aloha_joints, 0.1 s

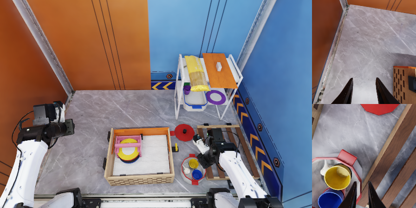R joints 1 60 35 -50 -7 -27, 196 -283 74, 25 11 -96, 47 -88 2, 20. L joints 10 63 63 -51 0 0, 291 357 238, 62 11 -77, 18 -98 1, 40. Camera -140 -52 891, 65 0 -76, -1 -100 -1
[0.173, 1.097, 1.104, -0.897, 0.006, 0.001, 0.41, 0.021, 1.055, 0.612, -0.878, -0.117, -0.464, 0.20]

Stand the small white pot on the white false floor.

[0.173, 1.097, 1.104, -0.897, 0.006, 0.001, 0.41, 0.018, 1.062, 0.568, -0.841, -0.116, -0.459, 0.21]
